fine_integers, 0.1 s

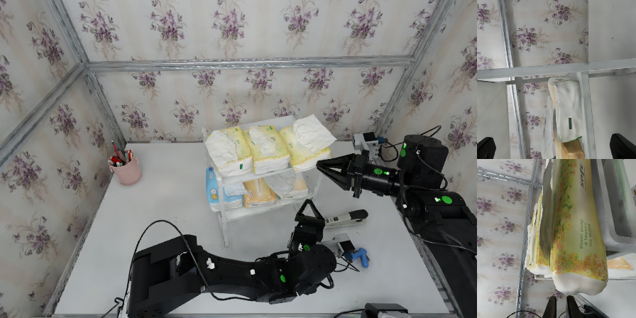R 278 -165 367, 51 83 -21, 8 -29 -95, 9. L 241 -146 209, 97 -22 -9, -8 4 -100, 93. Camera -115 23 807, 69 2 -73, 1 -100 -1
27762,-16473,36737,-17880,2998,-5553,876,24136,-14610,20892,-11339,14523,-13023,9273

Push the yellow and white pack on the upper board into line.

30440,-15890,36746,-17833,3231,-5890,900,24180,-14586,20893,-11345,14515,-13017,9329
